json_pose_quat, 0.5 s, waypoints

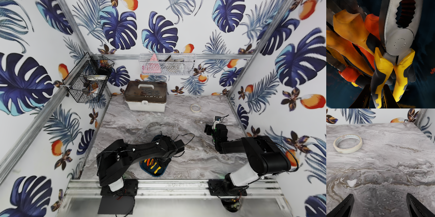R 386 -308 49, 87 -15 -47, -15 -99 3, 77. L 135 90 50, 3 26 -97, -68 -70 -21, 17. Camera -53 60 802, 62 0 -78, 0 -100 0
{"right": {"position": [0.386, -0.308, 0.049], "rotation": [0.052, 0.854, -0.055, 0.514], "gripper": 0.077}, "left": {"position": [0.135, 0.090, 0.050], "rotation": [0.126, -0.921, 0.367, 0.032], "gripper": 0.017}}

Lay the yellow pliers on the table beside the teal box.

{"right": {"position": [0.278, -0.182, 0.103], "rotation": [0.022, 0.826, 0.160, 0.541], "gripper": 0.076}, "left": {"position": [0.150, 0.089, 0.105], "rotation": [-0.123, -0.954, 0.261, 0.080], "gripper": 0.000}}
